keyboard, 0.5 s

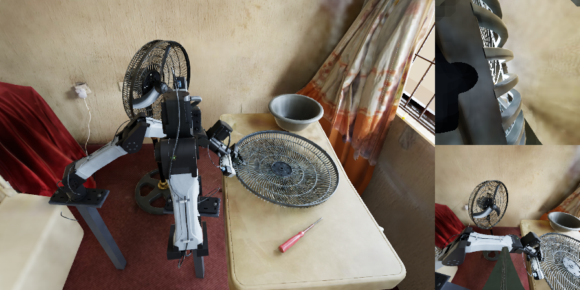R -104 356 587, -10 19 98, 99 3 10, 0. L 103 720 730, 76 64 -12, -64 77 6, 23. Camera 749, 0 64 77, 100 0 0

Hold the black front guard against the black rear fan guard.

L> a7 r70 s9 k6 q1 l1 x23
